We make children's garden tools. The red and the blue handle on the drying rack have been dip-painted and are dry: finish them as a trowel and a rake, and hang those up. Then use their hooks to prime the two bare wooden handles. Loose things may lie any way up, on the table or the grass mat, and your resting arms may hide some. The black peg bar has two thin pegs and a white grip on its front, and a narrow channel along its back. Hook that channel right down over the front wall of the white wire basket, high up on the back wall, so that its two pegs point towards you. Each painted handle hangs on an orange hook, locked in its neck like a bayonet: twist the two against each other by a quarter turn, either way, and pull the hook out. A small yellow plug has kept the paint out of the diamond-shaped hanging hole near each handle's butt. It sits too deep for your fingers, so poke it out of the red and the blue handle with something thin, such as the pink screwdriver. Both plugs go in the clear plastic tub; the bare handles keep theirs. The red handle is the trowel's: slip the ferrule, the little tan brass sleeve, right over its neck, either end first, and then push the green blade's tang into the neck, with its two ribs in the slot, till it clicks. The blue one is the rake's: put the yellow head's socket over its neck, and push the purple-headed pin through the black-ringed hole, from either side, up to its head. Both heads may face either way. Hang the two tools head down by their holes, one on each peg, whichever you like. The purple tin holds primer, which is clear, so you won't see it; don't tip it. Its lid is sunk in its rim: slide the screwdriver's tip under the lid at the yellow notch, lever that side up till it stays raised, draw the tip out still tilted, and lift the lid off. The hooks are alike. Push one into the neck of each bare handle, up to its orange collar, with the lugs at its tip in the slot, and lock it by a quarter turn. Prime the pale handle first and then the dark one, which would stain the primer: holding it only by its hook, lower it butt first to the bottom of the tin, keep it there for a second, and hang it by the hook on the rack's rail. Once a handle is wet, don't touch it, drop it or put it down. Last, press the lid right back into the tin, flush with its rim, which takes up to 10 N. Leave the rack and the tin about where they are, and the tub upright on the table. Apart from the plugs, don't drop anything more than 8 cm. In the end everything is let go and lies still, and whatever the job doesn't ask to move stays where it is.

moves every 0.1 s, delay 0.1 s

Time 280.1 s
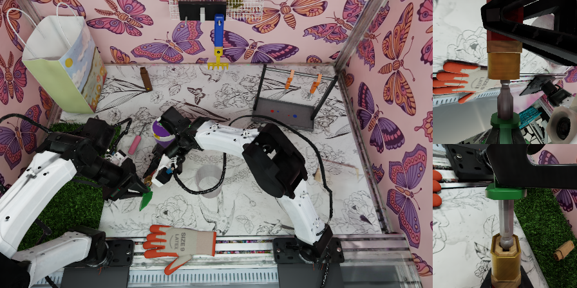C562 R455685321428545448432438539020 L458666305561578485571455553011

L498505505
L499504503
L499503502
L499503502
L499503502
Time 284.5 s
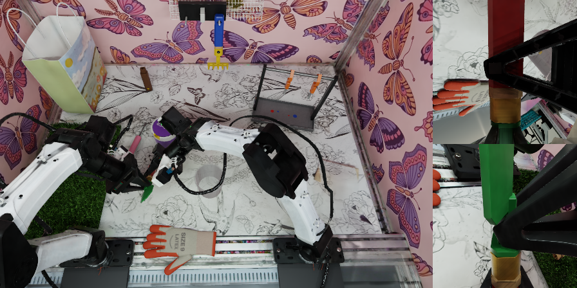C562 R456685321427545448433438541020 L456672311560579486572455553025

R499499501 L504497501500500498500
R500499503501499501490 L505496498499500497500
R500500504 L506495497499501496500
R500499504 L506495497499501496500
R499499504 L506495497499501497500
R499499504 L506495497499500497500
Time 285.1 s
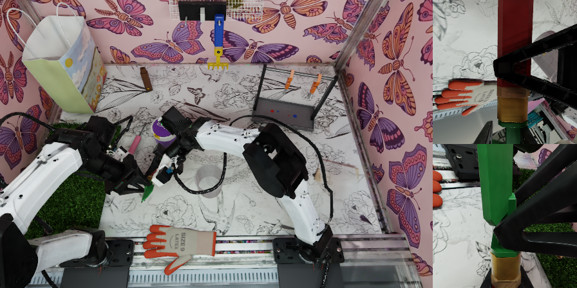C562 R456685321428545448432439541020 L456672310560579486572455553025

R499499505 L505496497499500497500
R498499505502500502490 L505496497499500497500
R498500505502500502490 L505496497499500497500
R498500505 L505496497498500497500
R498500504 L505496497498500497500
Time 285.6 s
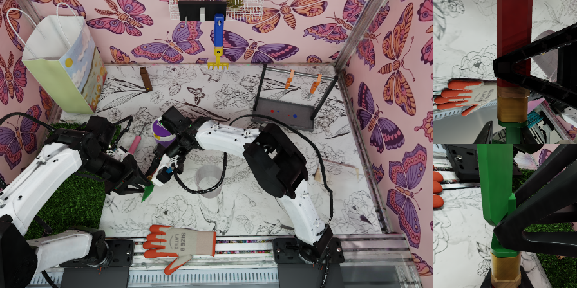C562 R456685321428546448432439541020 L456671310560579486572454552025

R499500504 L505496497498501497500
R499501504 L505497497498500497500
R499501504 L505497497498500497500
R499501503 L505496497498500497500
R499501502 L505497496498501497500
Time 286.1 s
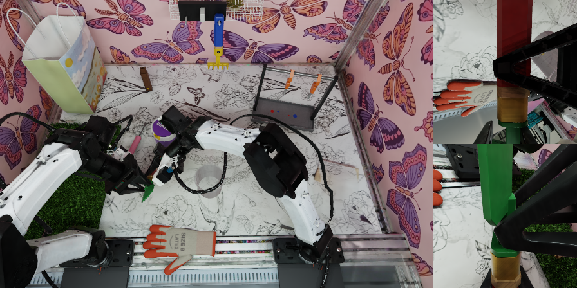C562 R456685322428546448432438540020 L456671311560579487572454552026

R499501502 L504497496498500497500
R499501502 L504497496498500497500
R499501501 L504497496498500497500
L504497496498501498500
L503497496
L503498496
L503498497
L502498497
R499502501 L502498497
R500502501 L501498497
R500502501 L501499498
